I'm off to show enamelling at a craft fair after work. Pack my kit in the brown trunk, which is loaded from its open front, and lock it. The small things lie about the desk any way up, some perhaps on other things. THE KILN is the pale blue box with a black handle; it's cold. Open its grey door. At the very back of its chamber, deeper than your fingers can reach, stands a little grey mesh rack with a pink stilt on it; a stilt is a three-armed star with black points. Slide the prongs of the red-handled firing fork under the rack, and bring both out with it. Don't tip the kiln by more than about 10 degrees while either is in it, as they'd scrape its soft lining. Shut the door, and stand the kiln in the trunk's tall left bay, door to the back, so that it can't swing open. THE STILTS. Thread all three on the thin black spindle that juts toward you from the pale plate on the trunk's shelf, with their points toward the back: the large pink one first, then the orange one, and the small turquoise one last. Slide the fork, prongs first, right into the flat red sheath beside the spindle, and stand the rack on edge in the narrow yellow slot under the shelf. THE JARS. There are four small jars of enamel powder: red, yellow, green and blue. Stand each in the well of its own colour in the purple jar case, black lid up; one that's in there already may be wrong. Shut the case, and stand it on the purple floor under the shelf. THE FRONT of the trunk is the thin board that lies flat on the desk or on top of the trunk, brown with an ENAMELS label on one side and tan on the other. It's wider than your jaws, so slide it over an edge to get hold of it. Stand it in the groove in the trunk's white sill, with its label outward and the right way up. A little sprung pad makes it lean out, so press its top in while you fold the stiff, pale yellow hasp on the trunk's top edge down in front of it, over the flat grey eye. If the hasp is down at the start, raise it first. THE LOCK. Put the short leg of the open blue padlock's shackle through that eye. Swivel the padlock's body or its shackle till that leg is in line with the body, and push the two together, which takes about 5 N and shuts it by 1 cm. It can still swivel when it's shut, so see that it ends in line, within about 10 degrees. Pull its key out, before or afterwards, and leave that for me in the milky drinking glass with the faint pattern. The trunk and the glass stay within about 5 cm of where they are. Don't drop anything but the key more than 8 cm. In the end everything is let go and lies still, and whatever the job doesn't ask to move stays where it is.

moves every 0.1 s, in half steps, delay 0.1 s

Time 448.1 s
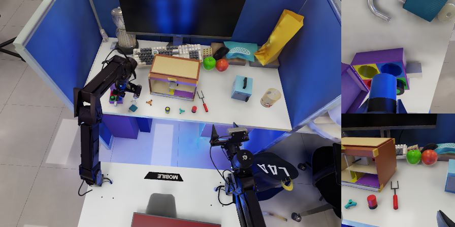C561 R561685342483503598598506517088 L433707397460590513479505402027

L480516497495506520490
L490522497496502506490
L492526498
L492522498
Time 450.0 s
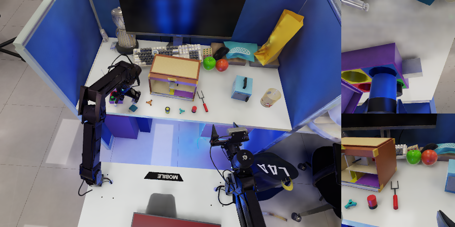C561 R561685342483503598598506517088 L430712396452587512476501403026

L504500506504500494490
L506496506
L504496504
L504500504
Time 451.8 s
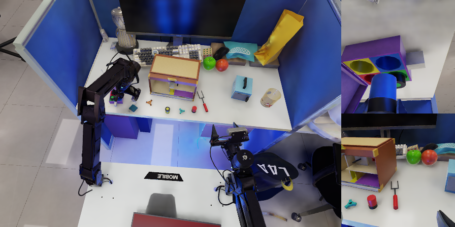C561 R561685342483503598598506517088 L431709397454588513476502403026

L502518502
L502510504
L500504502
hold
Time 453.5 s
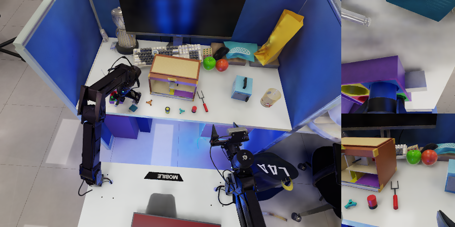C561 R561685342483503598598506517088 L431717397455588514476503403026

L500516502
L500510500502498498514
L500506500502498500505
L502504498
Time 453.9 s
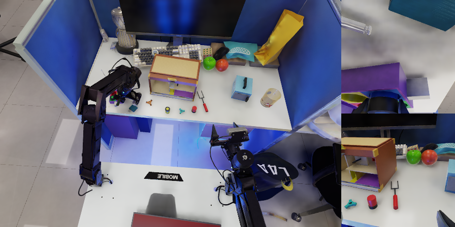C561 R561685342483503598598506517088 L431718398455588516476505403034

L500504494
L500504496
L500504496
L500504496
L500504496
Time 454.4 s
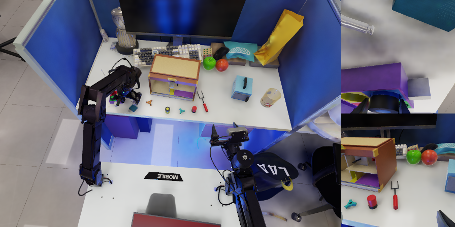C561 R561685342483503598598506517088 L431718398454588515476505403031

L500500500
L500500500500500500500
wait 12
L510482497
L520464493
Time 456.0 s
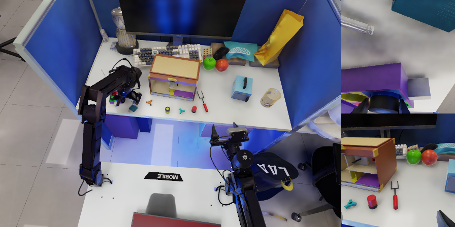C561 R561685342483503598598506517088 L431718398454588515477505403031

L555446483496520496500
L585434477496538494500
L617442472494550492500
L628460469494552492500
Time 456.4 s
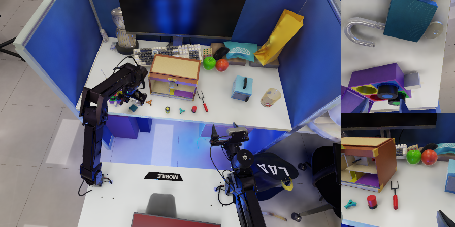C561 R561685342483503598598506517088 L446709393461590519460502409031

L632476465492550492505
L632478465494550492505
L632484465494548492505
L632492465492548494500
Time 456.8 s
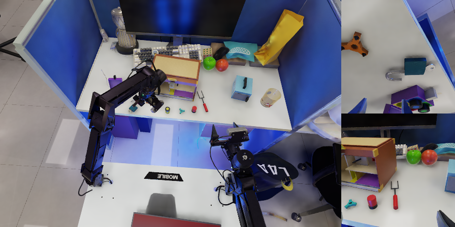C561 R561685342483503598598506517088 L476706384476594524430500429037

L634498465492550492500
L632502463492554492500
L599510473492548492500
L567514482494540494500
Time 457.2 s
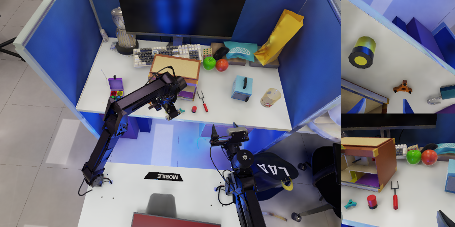C561 R561685342483503598598506517088 L497708377487597523413500451037

L530506500500522496500
L515498509504510498500
L508494508504504500500
L506492506
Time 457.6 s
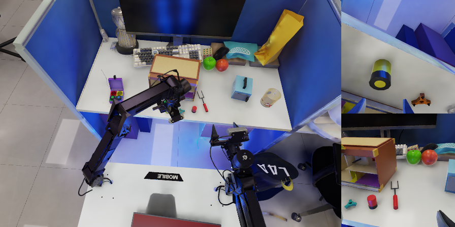C561 R561685342483503598598506517088 L500710377490597522409500458037

L504494504
L504494504
L502494504
L500496504
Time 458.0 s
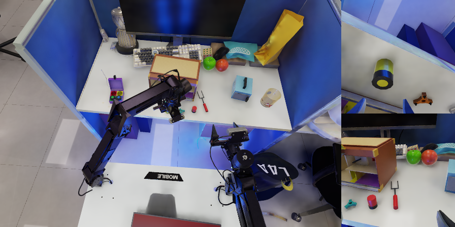C561 R561685342483503598598506517088 L501709377490597523409501459037

hold
hold
hold
L502520508
L503542512
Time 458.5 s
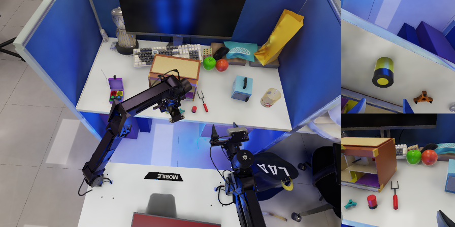C561 R561685342483503598598506517088 L501709377491597524409501459037

L501556514
L499556516502500500500
L499536512
L500520508
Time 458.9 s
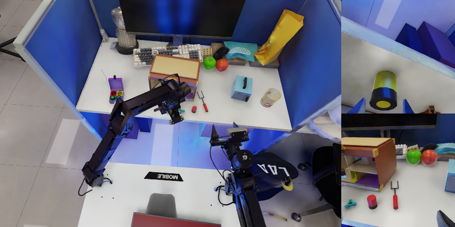C561 R561685342483503598598506517088 L501719379491597524409501460037

L500508504
L498506502
L496506500
L496504500
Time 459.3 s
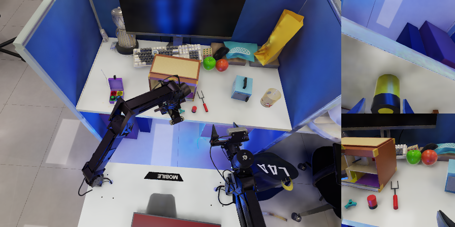C561 R561685342483503598598506517088 L501720380491597525408502460037

L496504500
L496504500
L496502500
L498502500500500500479
L500500500500500500479
L500498500500500500488
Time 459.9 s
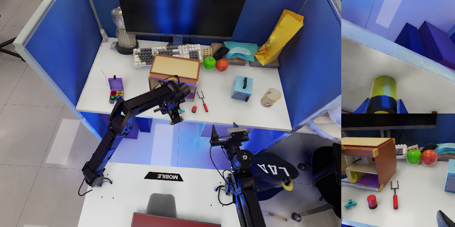C561 R561685342483503598598506517088 L501720380491597524409501460027

L500498500500500500490
L500498500500500498490
L500498500500500498490
hold
hold
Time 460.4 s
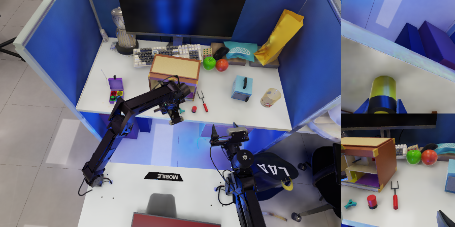C561 R561685342483503598598506517088 L501720380491597525408501460027

hold
hold
hold
hold
hold
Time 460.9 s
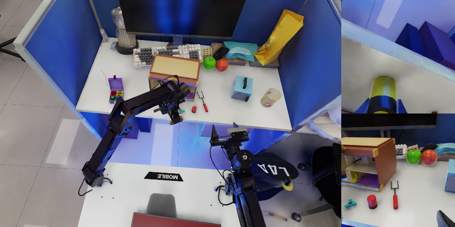C561 R561685342483503598598506517088 L501720380491597524409502460027

hold
L500480500
L500458500
L457442514500490502490
L413438529498482502490
L376452545498476502490
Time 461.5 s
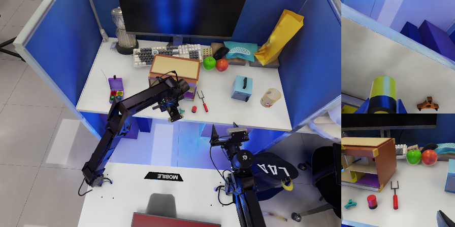C561 R561685342483503598598506517088 L495711383491597524411503455027

L364468547498478502490
L368480545498482502490
L374482547500486500490
L374484549500486500490
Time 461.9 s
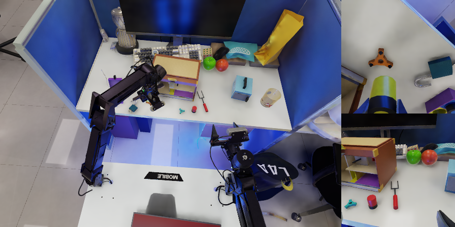C561 R561685342483503598598506517088 L468705392486597522418502442027

L372486549500484502490
L370492549500484502490
L372494549500484500490
L396508542500484500490
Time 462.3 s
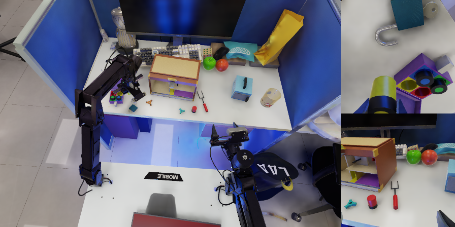C561 R561685342483503598598506517088 L442703402484597521426502432027

L420528530498484500490
L465538514498492500490
L492532506
L506528504
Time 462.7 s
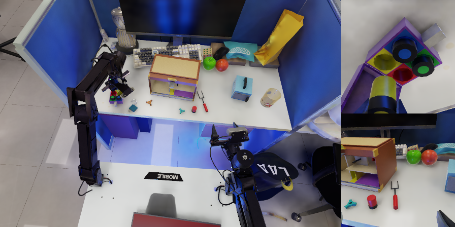C561 R561685342483503598598506517088 L431707406482597519432502427027

L506526504
L502524502
L502520502
L502514502
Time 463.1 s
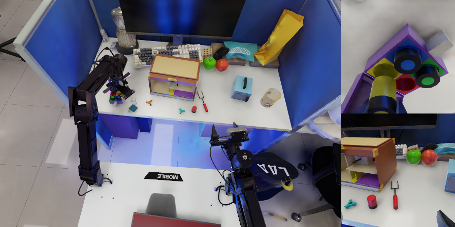C561 R561685342483503598598506517088 L431711406483597520432502427027

L502510500
L502510500
L502508500
L502506500
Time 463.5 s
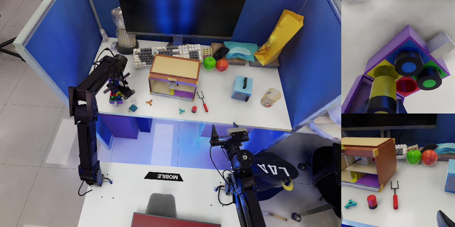C561 R561685342483503598598506517088 L431711406483596520432502427027

L502506500
L502504500
hold
hold
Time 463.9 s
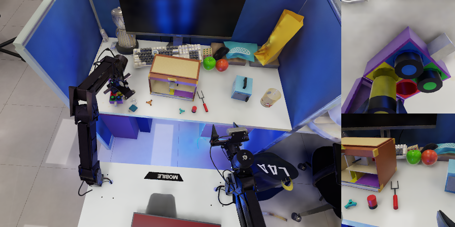C561 R561685342483503598598506517088 L432712406483597519431502427027

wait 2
L502502498
L502504496498500500490
L502504496
L500504496
L500504498
L500508498
L500512498
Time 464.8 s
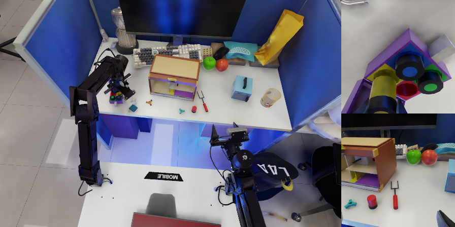C561 R561685342483503598598506517088 L432712406482597518431501427027

L500514500
L500514502
L500516502
L500512500
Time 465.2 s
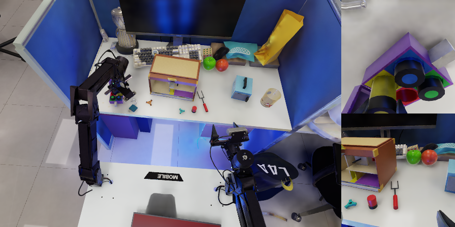C561 R561685342483503598598506517088 L432715406482597518431501427027

L500512500
L500514502
L500514502
L500516500
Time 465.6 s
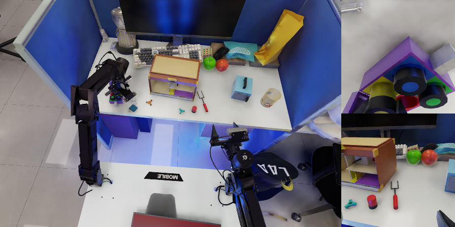C561 R561685342483503598598506517088 L432717406482597518431501427027

L500516500
L500510502500500500514
L500504502500500500505
hold
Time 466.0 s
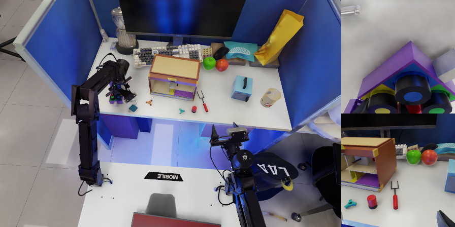C561 R561685342483503598598506517088 L432718406482597519431502427034

L500504496
L500502496
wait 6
R496504504495492484500 L504482494
R492508508488482469500 L507462490
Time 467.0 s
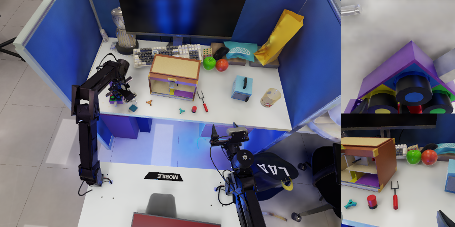C561 R562686343483506598598504517088 L432718406482597518431501427031

R477510519483468447500 L511448479505482480500
R463516528482458433500 L511444475512462461500
R458522536482454425489 L508448468517448445500
R458524540482454423489 L504452464521440441500
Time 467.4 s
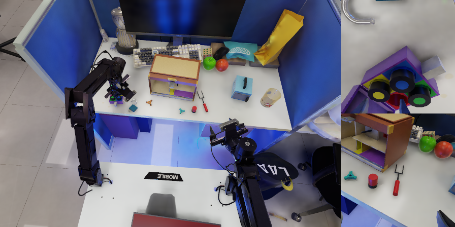C561 R557690348468530590588474540083 L433710399498598519447515416031

R458530542480454423487 L506448462523438437500
R462538544476456423492 L508444462523438437500
R464542544476456421488 L508440462523438437500
R464542542476456421491 L508438460523438437500
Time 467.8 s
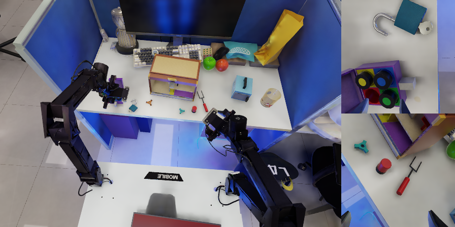C561 R549696357465560572551448568067 L433702387524591534494536407031

R466540540476458423489 L506436460524440435500
R468540540474458423492 L506434460524440435500
R470540538474458423488 L504432460522440435500
R472538536472458421491 L502430460522438435500
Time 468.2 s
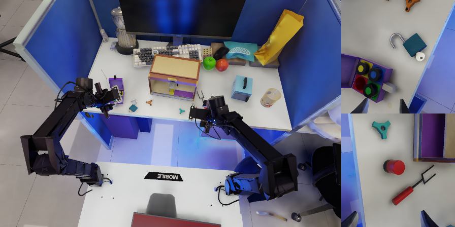C561 R541703367483583553503447584053 L433692375538573557544539419031

R476534533472458421488 L500432460522438435500
R480532531472458421492 L498432460522438435500
R485528525470458422493 L496436466522440435500
R489524521470458420500 L492440470520438435500
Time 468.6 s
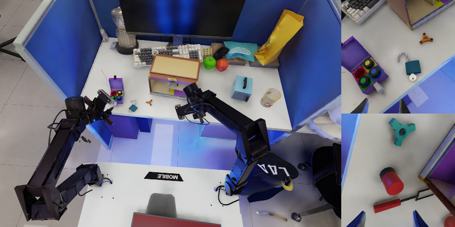C561 R535709376514592538459471586041 L433683363536550579583521449031

R500514508474466435500 L491454484517448447500
R510506495479474449500 L490464497514460459500
R514496493488486471500 L490474507511476477500
R512496491493494486500 L493478510509488489500
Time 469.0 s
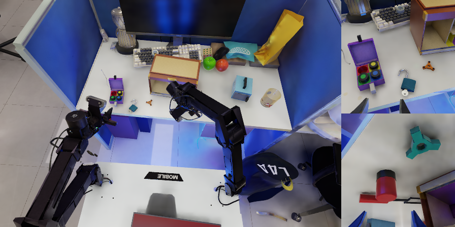C561 R534711378536588532439496579040 L433679360526537589596501472031

R510496491496498494500 L495480510508494496500
R508496494 L496480508508498500500
R508496494 L496480508508498500500
R508496494 L496480508508498500500
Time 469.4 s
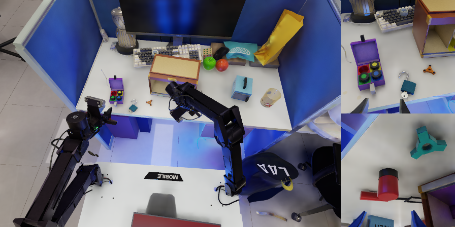C561 R534711378536588532438497579040 L433679360525536590596499473031

R506498496 L498484506506498500500
R504498498 L498488504
L498492504
L500496502
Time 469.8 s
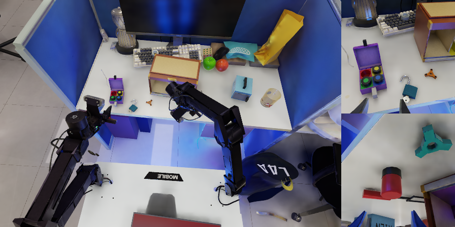C561 R535710378538587531438499578040 L432677361524533591597500474031

hold
hold
R508518508
R517536515500504500500
R521548521
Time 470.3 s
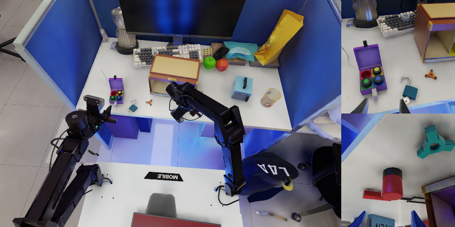C561 R536713379538587530439500579040 L432677361524533591597500474031

R519548521500504500500
R511532515
R504520508
R500510502
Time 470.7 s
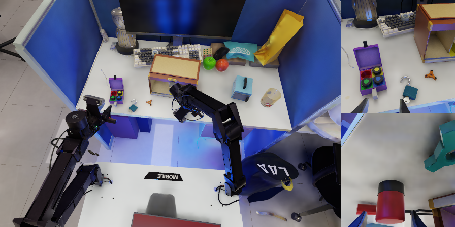C561 R539719381539587530440500580040 L432677361524533591597500474031

R498508500
R498506500500500502492
R500506500500500502492
R498504500
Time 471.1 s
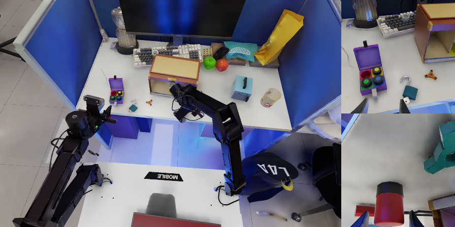C561 R539720381539587530440499580033 L432677361524533591597500474031

R498504500
hold
hold
R500502498498500500482
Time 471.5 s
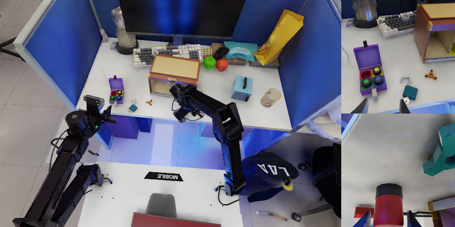C561 R539720382538587530440499580032 L432677361524533591597500474031

R500500498500500500482
R500500500500500500488
R500500500500500500488
R500500500500500500488
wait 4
R500480498 L512496505502516500500
R500458498 L525494511502532500500
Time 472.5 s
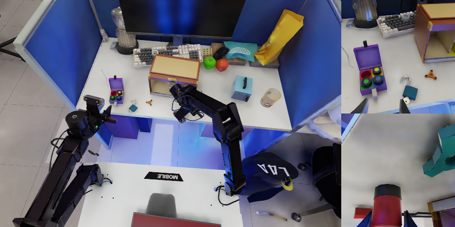C561 R539720381538588530440499580026 L432677361526533591596499472031

R488444501498506532490 L563484525504558498500
R474442501495510562490 L592476535506574498500
R462438504496514580490 L612468542510580497500
R448436505497512584490 L619464544512580497500
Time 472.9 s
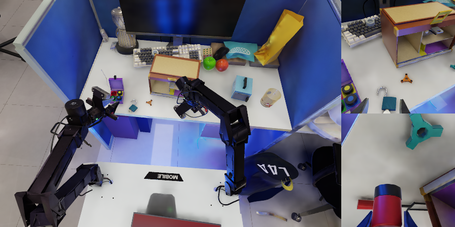C561 R536710381512596525447484584026 L447674369561532573577497437031

R436430504495512588490 L621464543512580495506
R432426502495512588490 L618466542510580495506
R432418504495514590490 L616468538508580496506
R430414504495512590490 L614472534504580496500
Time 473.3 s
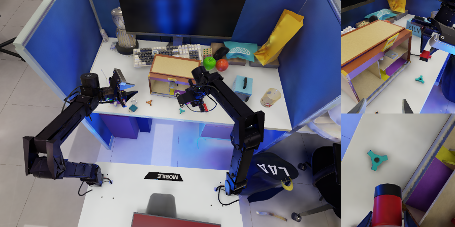C561 R526697382462589523470464588026 L470666381590526536537501407038

R430412506495512590490 L606478526502580496500
R430410506495512590490 L595482519502582496500
R434406506497512592490 L560492501500566496500
R436402507497512592490 L529500480494548496500
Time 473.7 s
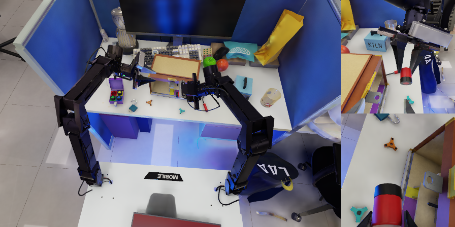C561 R514685382423558526501460592026 L489663390596526491489505401039

R442402509497512594490 L507496476494526496500
R448404507497512594490 L499496474492512494500
R466420504500508576490 L499490484496504494500
R478436501503504558490 L499490490496502494500
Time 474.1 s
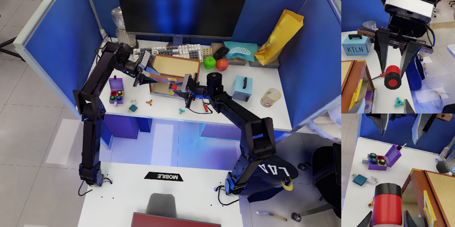C561 R505673383407512534530471591026 L490663389595526480478504402039

R490462501502502532490 L500492492496500496500
R496476500501500514490 L500490492496500496500
R498482500 L500490494
R498488500 L500490496
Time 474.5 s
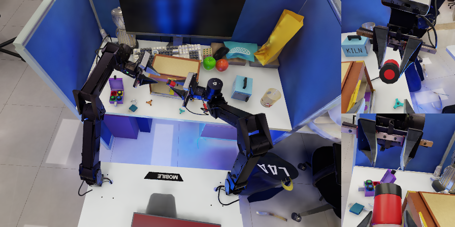C561 R504670383406500535534476591026 L490663388595524480478504403039

R500488500 L500496496
R500488500
R498488500
R500490500
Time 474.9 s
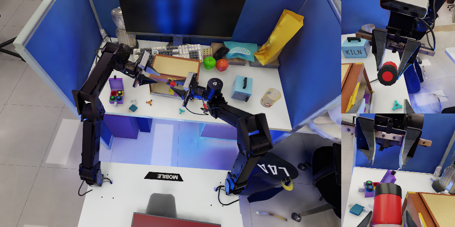C561 R504669383406500535534476591026 L490662388595524480478503402039

R500494500
R500496500
hold
hold
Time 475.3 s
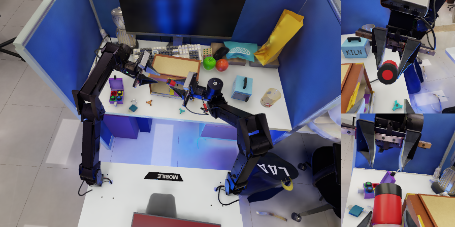C561 R504668383406499535534476591026 L490662388595524480478503402039

hold
L524502495498502498500
L545506489
L559508487
L560506491
L538506500
